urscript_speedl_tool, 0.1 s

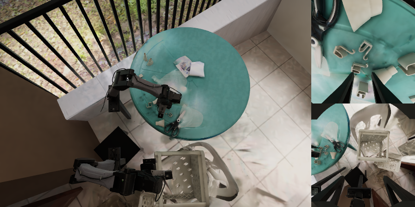R 3 866 -102, 44 90 6, 10 2 -99, 92. L 66 1129 307, 7 100 -7, -96 8 28, 41. Camera 1180, 0 96 28, 100 0 0

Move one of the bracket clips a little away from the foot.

speedl(in_tool([0.000, 0.000, 0.000, 0.00, 0.00, 0.00]), a=5) # right
rq_move(0) # right
speedl(in_tool([-0.001, 0.023, -0.028, 0.33, 0.11, -0.62]), a=5) # left
rq_move(142) # left
